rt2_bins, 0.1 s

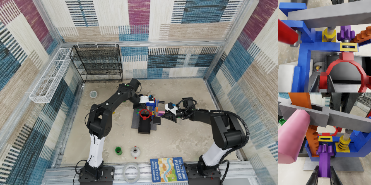R 320 -107 109, 13 93 -34, 99 -15 -3, 18. L 376 6 123, -7 -58 -81, -99 12 -1, 10. Camera -112 48 915, 62 0 -79, -3 -100 -2

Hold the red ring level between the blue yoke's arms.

0 128 129 128 128 127 128 255 128 128 128 128 128 128 255
